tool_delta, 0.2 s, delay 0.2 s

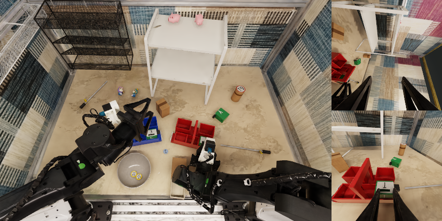R 157 658 232, 26 26 93, 97 -3 -26, 28. L -59 443 275, 57 6 82, -3 -99 10, 60. Camera 744, -1 86 52, 100 1 0

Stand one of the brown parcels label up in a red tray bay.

R517497490500503504499 L500500500500500500499
